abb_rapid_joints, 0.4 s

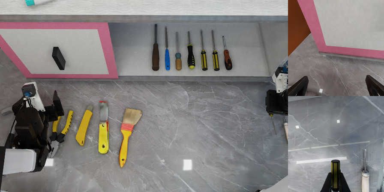R joints -22 103 71 -50 -3 -14, 329 -424 59, 13 1 -99, -13 -99 -3, 14. L joints -1 90 15 58 -13 -2, 361 339 84, 92 22 -34, 20 -98 -7, 96. Camera -1 -9 879, 42 1 -91, 0 -100 -1
T_ROB_R: MoveAbsJ [-21.7,102.9,71.1,-49.9,-3.2,-14.4], vmax, fine, tool0;
T_ROB_R: g_MoveTo 13.6;
T_ROB_L: MoveAbsJ [-1.1,90.1,14.6,57.8,-13.1,-1.6], vmax, fine, tool0;
T_ROB_L: g_MoveTo 95.6;

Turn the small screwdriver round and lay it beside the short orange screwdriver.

T_ROB_R: MoveAbsJ [-19.7,105.6,76.8,-59.3,-0.5,-12.0], vmax, fine, tool0;
T_ROB_R: g_MoveTo 0.0;
